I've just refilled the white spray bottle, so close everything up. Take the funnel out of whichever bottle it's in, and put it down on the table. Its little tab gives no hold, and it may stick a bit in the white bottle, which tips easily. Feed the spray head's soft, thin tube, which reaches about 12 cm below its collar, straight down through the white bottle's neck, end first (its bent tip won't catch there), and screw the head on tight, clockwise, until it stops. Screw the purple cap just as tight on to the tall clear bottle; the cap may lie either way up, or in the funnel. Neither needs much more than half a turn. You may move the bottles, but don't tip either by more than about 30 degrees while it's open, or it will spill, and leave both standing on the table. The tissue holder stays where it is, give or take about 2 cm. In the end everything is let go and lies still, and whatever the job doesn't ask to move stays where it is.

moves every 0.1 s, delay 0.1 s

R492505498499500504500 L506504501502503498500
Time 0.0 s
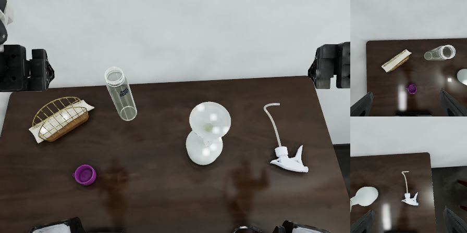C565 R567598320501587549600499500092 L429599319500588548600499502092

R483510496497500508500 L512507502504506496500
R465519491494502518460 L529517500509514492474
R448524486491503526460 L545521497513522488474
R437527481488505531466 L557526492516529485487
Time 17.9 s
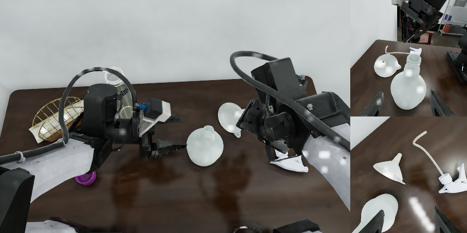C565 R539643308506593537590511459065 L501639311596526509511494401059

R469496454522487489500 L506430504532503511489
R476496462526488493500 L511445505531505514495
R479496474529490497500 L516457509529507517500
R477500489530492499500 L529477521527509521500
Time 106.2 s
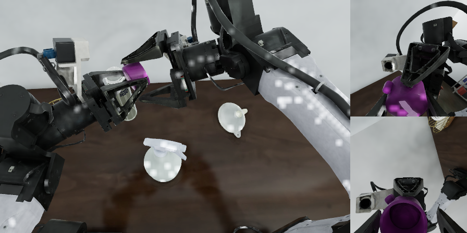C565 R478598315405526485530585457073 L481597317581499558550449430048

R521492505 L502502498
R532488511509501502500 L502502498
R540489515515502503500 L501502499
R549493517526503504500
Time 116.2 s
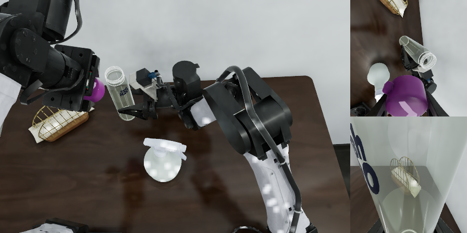C565 R458658338400506493493501600052 L456612318511594533517466592048

R501499498
R501499498
R501499498
R501499498
R501499499
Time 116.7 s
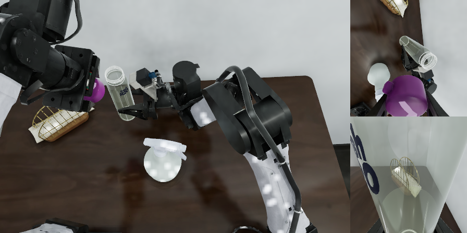C565 R458658338400506492492501600052 L456612318511594533517466593048

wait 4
R500496500
R500494500
R500493498505500499490
R499491496509500498490
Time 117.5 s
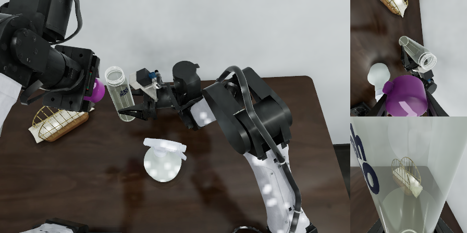C565 R458658337401506491491502600052 L456612318511594533517466593048

R499491494513501497490
R499490492516501497490
R498490490518501497490
R498490491519501497490
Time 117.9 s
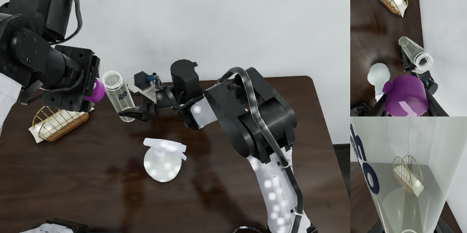C565 R458658335401511491490493599052 L456612318511594533517466593048

R498491492518501498490 L501503503499500501490
R498492493516502498490 L502506505497500502490
R498493496512502499490 L502509508496500503490
R499494498509502499490 L503509509496500503490
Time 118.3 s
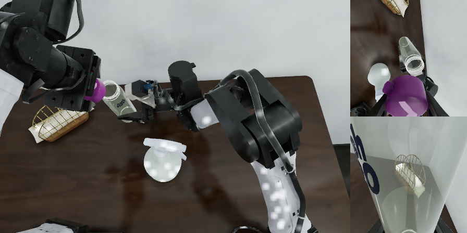C565 R457657333401513491489482598052 L457614318511595529517469594048

R499494499506502499490 L502506509498500503490
R500494500505502499490 L501503509499499503490
R500494500504503499490 L500500508500499503490
R500494500504503499490 L500500509500499503490
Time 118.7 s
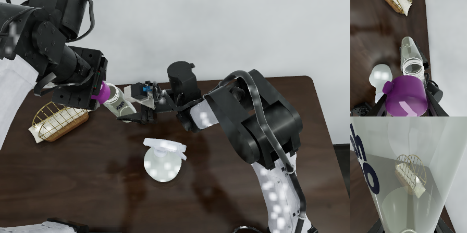C565 R457657333401513491489480597052 L458617320509596525519474595048

R500494500504503499490 L500499509500499503490
R500494500504503499490 L500498509500499503490
R500494500504503499490 L500496509502499503490
R500494500504502499490 L500494508503498502490
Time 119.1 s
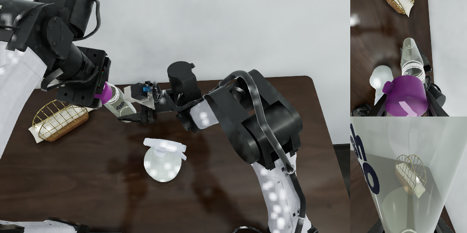C565 R457657332401513491488479597052 L458619321508597522519477595048

R500494500503502499490 L499493506503498502490
R500494500503502499490 L499493506503498501490
R500494501503503499490 L499493506503499501490
R500494501503503499490 L499493506503499501490
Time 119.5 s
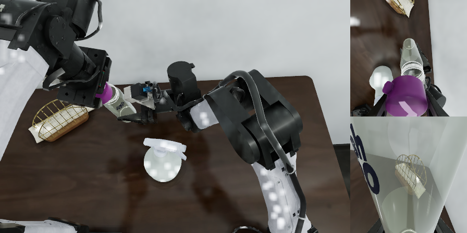C565 R457657332401513491488479597052 L458619321507597522519477595048

R500494501503503499490 L499493506503499501490
R500494501503503499490 L499493506503499501490
R500494501503503499490 L499493506503499501490
R500494501503502500490 L499493506503499501490
R501495501503501500490 L500494505
R501495501 L500497503
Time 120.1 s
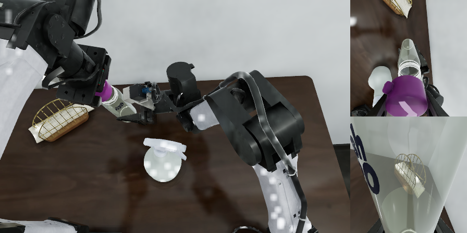C565 R457657332401515493490478597052 L458618322506597524519475595048

R500495501
R500495501
R500495501
R500495501
R500495501
R500495501
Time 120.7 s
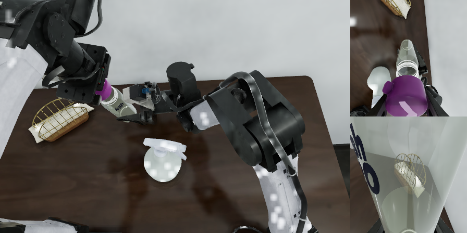C565 R457657332401515494490478597052 L458618322506597524519475595048

R500495501
R500495500
R500495500
R500495500
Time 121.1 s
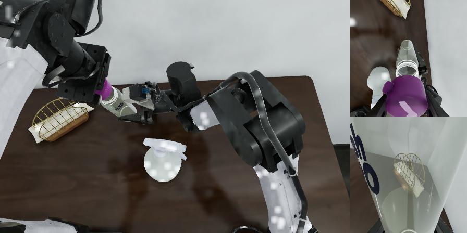C565 R457657333401515494491477597052 L458618322506597524518475595048

R500495500
R500495500
R500495500
R500495500
R500496500
R500497500
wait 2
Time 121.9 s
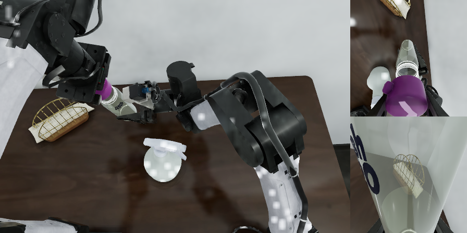C565 R457656333401515494491476597052 L458618322506597524518475595048

L500502500
L500504501
L501509502499501499490
L501514502
L501520501497501499490
L501524498496501499490
L501523498496501499490
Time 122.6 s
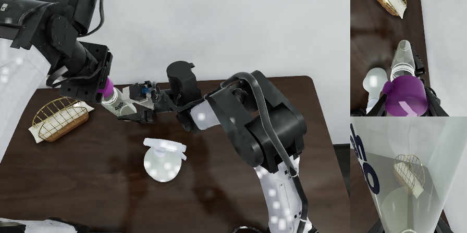C565 R457656332401515494490476597052 L458620325506596526518473595048

L501520497496501499490
L501517497496501499490
L501517497496501499490
L501518497497501499490
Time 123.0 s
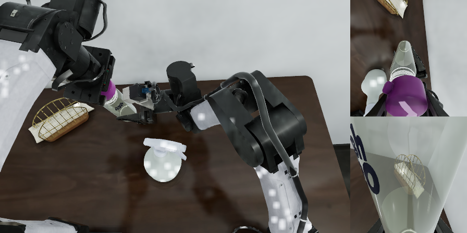C565 R457657332401515494490477597052 L459623325507596526518474595048

L501519498497501499490
R499498498 L501517498497501499490
R499498497 L500514498
R499498498 L500512498
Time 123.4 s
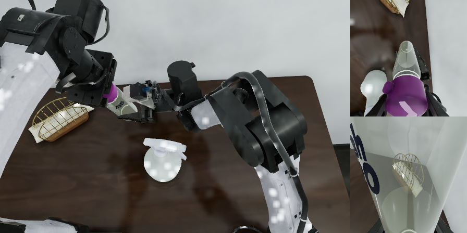C565 R457657333401515495491477597052 L459626325507597525518475595048

R499499498 L500510498
R499499498 L500509498
R499499498 L499509498
R499499498 L499508498
R499499498 L500508498
R499499498 L500508498
R499499499 L500508498
L499508498
L499508498
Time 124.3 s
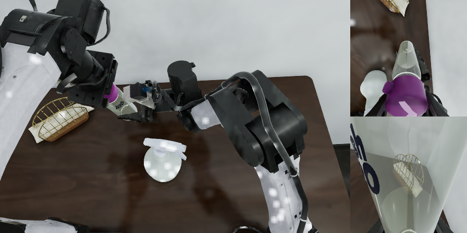C565 R457656333401515494491477597052 L459627325507597524518475595048

L499507498
L499506498
L499506498
L499504498
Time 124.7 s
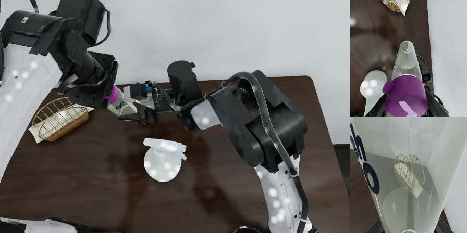C565 R457656333401515493490477597052 L459627325508597524518475595048

L499504498
L499504498
L499504498
L499503498
L499503498
L499503498
L499503498
L499503498
L499503498
L499502499
hold
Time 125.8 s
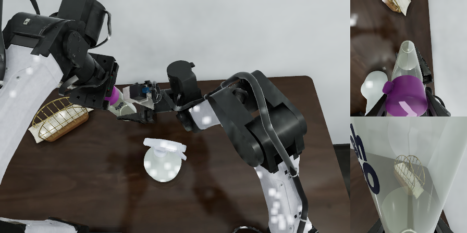C565 R457656332401515493490476597052 L459628325508597523519476595048

hold
hold
L500503500
L500507501
L500510502
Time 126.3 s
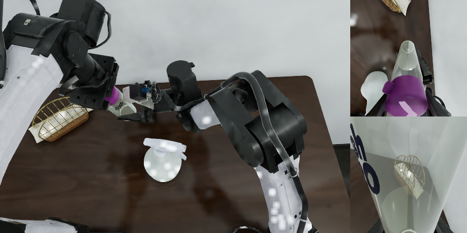C565 R457656333401515494490476597052 L459629325508597523519476595048

L500512502
L501513501
R500499497 L501512498
R499498495499497502490 L501511497497500500490
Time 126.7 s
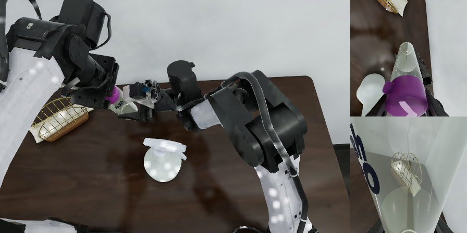C565 R457657334401516497493476597052 L459630327508596526519473594048

R499498494499497502490 L501511496498517505490
R499498494499497502490 L501510496500534510490
R499498493498497501490 L501510496501548513490
R499498492498496501490 L501510496501555515490
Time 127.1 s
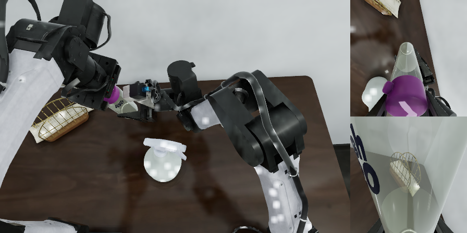C565 R457657335401516498494475597052 L459630327508596526541473587048

R499498492498496501490 L501510496501558516490
R499498492498496502490 L502510496500543512490
R499498492498496502490 L502510497499527508490
R499498492498496501490 L502510497498514504490
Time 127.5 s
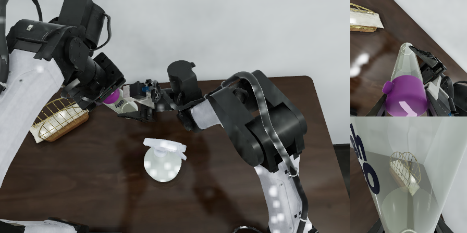C565 R458657335401516498494475597052 L458631327507596526577478560048

R499498491498496501490 L502510497497508503490
R499498491498496501490 L500500500500500500490
R499498491498496502490 L500500500500500500490
R499498491498496502490
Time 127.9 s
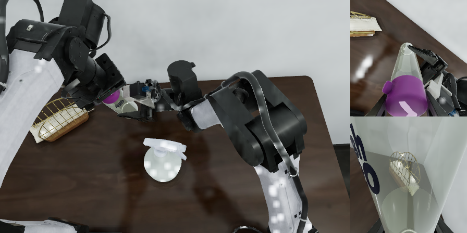C565 R458657335401516498494475597052 L458631327507596526580479556048

R499498491498496501490
R499499491498496501490
R499499491498496501490
R499499491498496501490
R499499491498496501490
R499499491498496501490
R499499491498496501490
R499499491498496501490
R499499491498496501490
R499499492498496501490 L501504501
R499499492498496501490 L501507502
R499499492498496501490 L501507502
R499499493498496501490 L501508501
R499499492498496501490 L501509501
R499499493498496501490 L501508501501516505490
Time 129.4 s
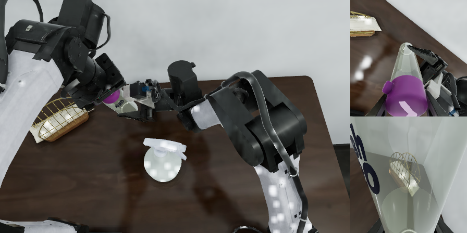C565 R458657335401516498494475597052 L459631327508596527580478556048

R499498493498496501490 L501507501502532509490
R499497493499496501490 L501505501504545513490
R499497493499496501490 L501504501504552515490
R498497493499496501490 L501504501505556516490
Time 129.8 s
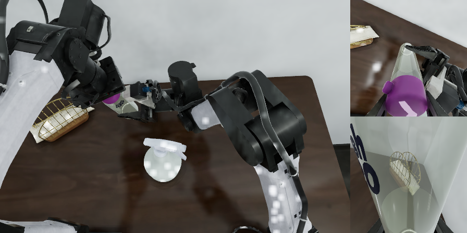C565 R458657335401516498494476597052 L458631327507596527595485528048

R498497493499496501490 L501503501505559517490
R498497493499496501490 L501503501505560518490
R498497493499496501490 L502504501505561518490
R498497492499496501490 L500500500500500500490
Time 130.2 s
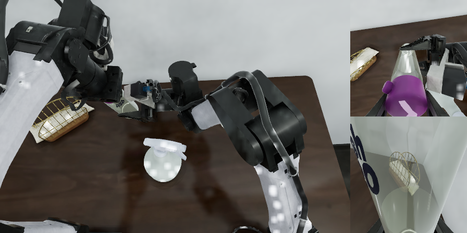C565 R458657336401516501497475597052 L458631328508596528599497484049

R498498487498493501490 L500500500500500500490
R498498487499493501490
R498497490500494501490 L501499501
R498497490500495501490 L501498500
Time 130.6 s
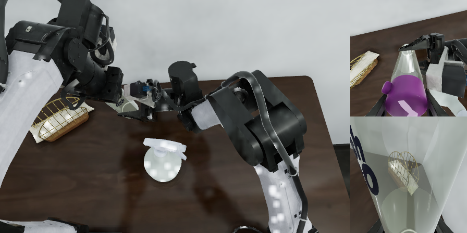C565 R458657335401516499496477597052 L458631328508596528599497483048

R498497490500495501490 L501498500
R498497491500495501490 L501501502500498500490
R498497491500495501490 L501505503500496499490
R498497491500495501490 L501507504500494498490
R498497491500495501490 L502510504500492498490
R498497491500495501490 L502511504499492498490
R498497491501495501490 L502511503499491498490
R498497491501495501490 L501511503498491498490
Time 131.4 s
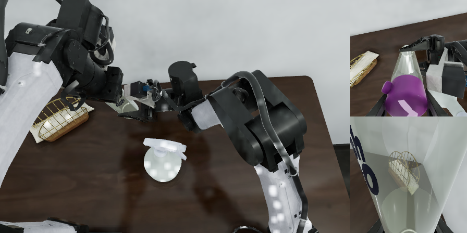C565 R458657335401516499495478597052 L458631328508595529599496486048

R498497491501495501490 L501509502499500501490
R498497491501495501490 L500508502499509504490
R498496491501495501490 L500506501500516506490
R498496491501495501490 L500503501501523508490
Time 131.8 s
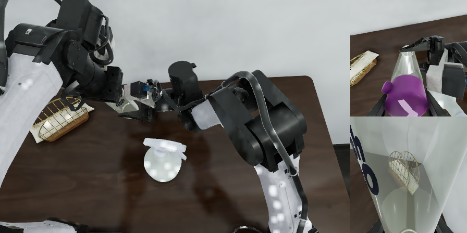C565 R458657335401516499496478597052 L458631328508595529599496484048

R498496491501495501490 L500503501502527510490
R498496491501495501490 L500500500500500500490
R498497490501494501490 L500500500500500500490
R498497490501494501490
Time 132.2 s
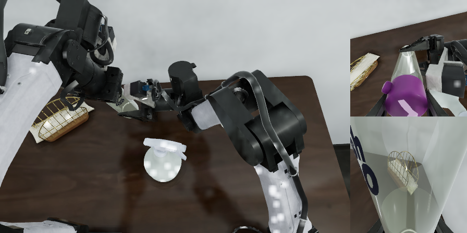C565 R458657335401516499496478597052 L458631328509595529598496483048

R498497491501495501490 L500499500
R498496492501495501490 L501499499
R498497492501495501490 L501498499
R498496492502495501490 L501497499
R498496492502495501490 L501496499
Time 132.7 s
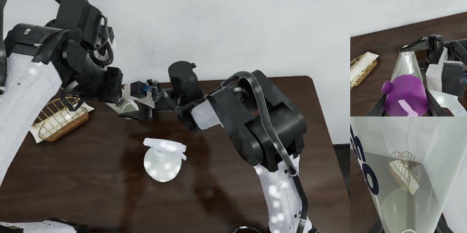C565 R458657335401516499495478597052 L458631328509595529599496484048

R498497493502496501490 L501496499
R498497493502496501490 L501496500
R498497494502496501490 L501496500501503501490
R498497494502496501490 L501496500501503501490
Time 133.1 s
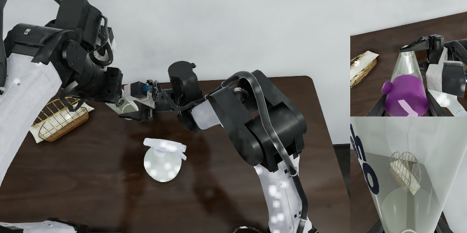C565 R458657334401516498494479598052 L458631328509595529599496484048

R498497494502497501490 L501496500502506502490
R498497495502497501490 L501496501502510503490
R498497494502497501490 L501496501502511504490
R498497495502497501490 L501496501502512504490
R498497495502497501490 L501496501502512504514
R498497494502497501490 L501496501502512504511
R498497497 L500496501502510503507
R501502510502505499490 L501495502502505502500
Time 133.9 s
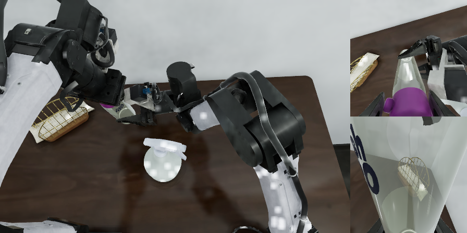C565 R457656330402513489486479597052 L458631327509596528597498475059

R501502512503507499490 L501496502
R501502512503507498490 L500496502
R501502513503507498490 L500494501
R501502513503507498490 L500493501
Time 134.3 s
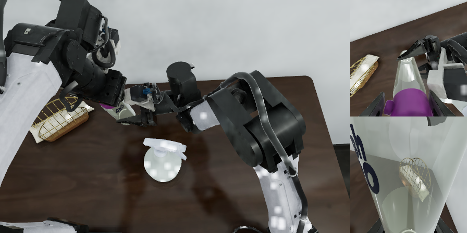C565 R457656330402513488485479597052 L458631327509596528596498473059

R501502513503507498490 L499482498
R501502515503508498490 L498471496
R502503518503510498490 L497460491507499499500
R504506523503512497490 L496453488512499498500
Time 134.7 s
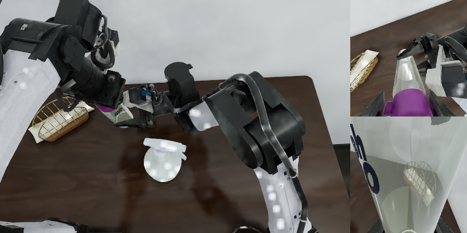C565 R456654326402511482480478596052 L458628324509597524596498472059

R505510525502513497490 L495460489511499498500
R505511527501514497490 L495460487513499497500
R505511529500515496490 L495465485512499497500
R506513531494515496490 L495472487510498498500
